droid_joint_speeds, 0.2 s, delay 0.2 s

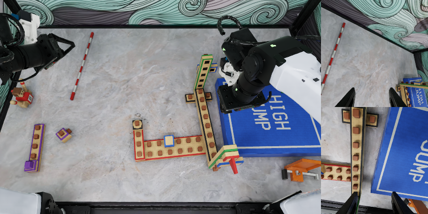R joints 23 94 79 -72 0 9, 283 -191 154, 8 2 -100, 22 -98 0, 51. L joints 11 92 69 -21 35 -21, 443 285 214, 69 -46 -55, -1 -77 64, 51. Camera -3 7 717, 45 0 -89, 0 -100 0

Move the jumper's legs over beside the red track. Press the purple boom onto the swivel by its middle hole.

[-0.26, 0.03, 0.06, 0.02, 0.13, 0.02, 0.45, 0.13, 0.00, -0.14, -0.25, -0.26, 0.33, 0.45]
